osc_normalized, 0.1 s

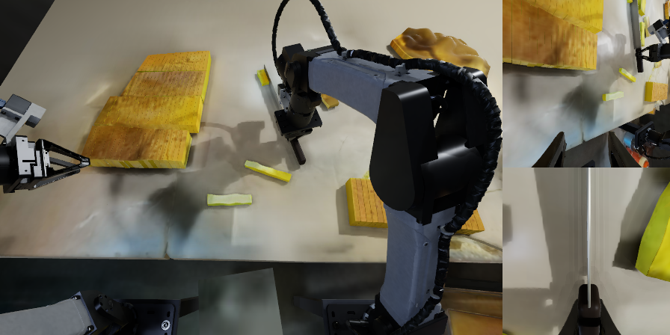R 425 -111 19, 7 2 -100, 26 -97 0, 16. L 260 311 177, 38 -56 -74, 1 -79 61, 42. Camera 64 -7 557, 45 1 -89, 0 -100 -1

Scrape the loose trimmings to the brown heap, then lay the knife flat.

[-0.006, 0.000, 0.000, -0.003, 0.008, 0.003, 1.00, 0.000, 0.000, 0.000, 0.000, 0.000, 0.000, 0.10]
